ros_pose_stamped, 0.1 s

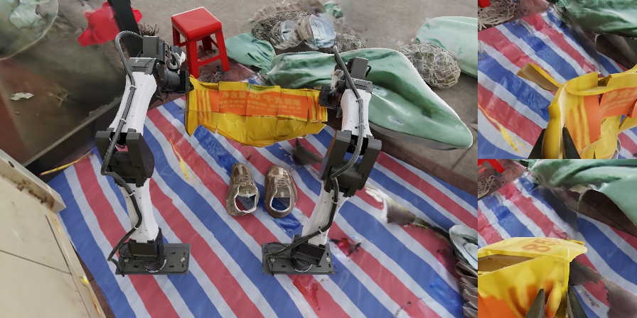R 511 -345 370, 66 8 -75, -8 -98 -17, 18. L 519 139 417, 56 -43 -71, -26 -90 34, 12. Camera -182 -25 1020, 55 -1 -83, 0 -100 1
right_pose: {position: {x: 0.5106, y: -0.3452, z: 0.3704}, orientation: {x: -0.932, y: 0.067, z: -0.350, w: 0.068}}
right_gripper: {position: 0.0182}
left_pose: {position: {x: 0.5195, y: 0.1386, z: 0.4166}, orientation: {x: 0.922, y: -0.070, z: 0.317, w: 0.209}}
left_gripper: {position: 0.0120}

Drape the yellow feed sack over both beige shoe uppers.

right_pose: {position: {x: 0.5216, y: -0.3560, z: 0.3767}, orientation: {x: -0.924, y: 0.056, z: -0.369, w: 0.078}}
right_gripper: {position: 0.0000}
left_pose: {position: {x: 0.5228, y: 0.1316, z: 0.4006}, orientation: {x: 0.929, y: -0.059, z: 0.302, w: 0.204}}
left_gripper: {position: 0.0000}
